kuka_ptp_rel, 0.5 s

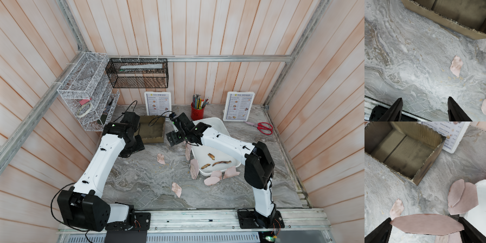R joints 48 116 101 -34 7 14, 375 89 160, 50 40 -76, 55 -83 -8, 88. L joints -9 78 76 -75 -8 -33, 267 284 193, 23 11 -97, 40 -91 -1, 58. Camera -110 52 879, 63 0 -78, -1 -100 -1

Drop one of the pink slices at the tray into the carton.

R: PTP_REL {A1 1.48, A2 25.23, A3 25.12, A4 11.51, A5 -0.79, A6 -3.53}
R: GRIP(73.5)
L: GRIP(59.2)
